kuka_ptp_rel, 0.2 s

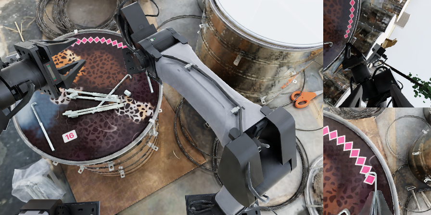R joints 31 102 89 -45 11 15, 405 -22 492, 53 11 -84, 21 -98 0, 6. L joints -4 60 61 -23 37 -102, 324 111 646, 70 -64 -32, 50 12 86, 44. Camera 35 -46 1038, 37 -3 -93, -6 -100 1

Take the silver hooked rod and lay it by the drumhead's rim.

R: PTP_REL {A1 -0.01, A2 0.02, A3 -1.15, A4 1.11, A5 -0.02, A6 -0.01}
R: GRIP(0.0)
L: PTP_REL {A1 -0.11, A2 -0.07, A3 -0.08, A4 0.05, A5 -0.12, A6 -0.07}
L: GRIP(44.1)
